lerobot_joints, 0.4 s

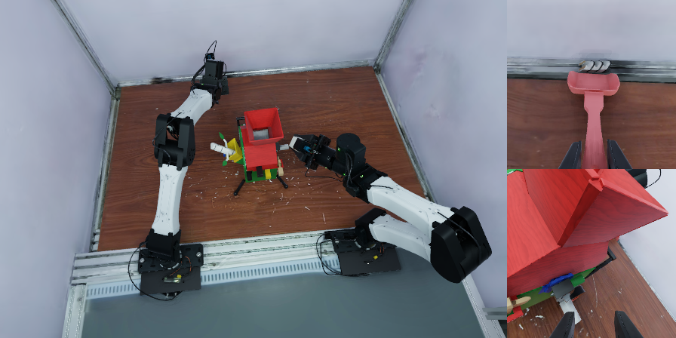R joints 28 53 22 16 -15 -38, 269 -112 184, 70 66 -27, 68 -50 54, 29. L joints -19 144 121 -17 -16 -13, 641 137 77, 78 2 -62, 3 -100 1, 18. Camera -199 45 936, 46 -2 -89, -9 -100 -2
{"right_j1.pos": 27.9, "right_j2.pos": 52.8, "right_j3.pos": 21.7, "right_j4.pos": 15.5, "right_j5.pos": -15.3, "right_j6.pos": -38.1, "right_grip.pos": 33, "left_j1.pos": -18.8, "left_j2.pos": 144.5, "left_j3.pos": 121.2, "left_j4.pos": -17.4, "left_j5.pos": -15.7, "left_j6.pos": -13.0, "left_grip.pos": 21}

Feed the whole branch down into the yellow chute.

{"right_j1.pos": 27.9, "right_j2.pos": 52.8, "right_j3.pos": 21.7, "right_j4.pos": 15.5, "right_j5.pos": -15.3, "right_j6.pos": -38.1, "right_grip.pos": 33, "left_j1.pos": -18.7, "left_j2.pos": 146.5, "left_j3.pos": 123.7, "left_j4.pos": -17.5, "left_j5.pos": -15.7, "left_j6.pos": -12.9, "left_grip.pos": 0}
